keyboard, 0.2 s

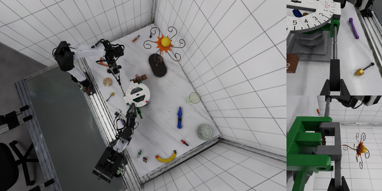R -74 824 79, 12 -2 99, -2 -100 -1, 9. L -186 837 268, 27 54 -79, -91 -12 -40, 15. Camera 976, 0 98 17, 100 0 0

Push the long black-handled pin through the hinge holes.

R> x9 L> d1 s2 x15
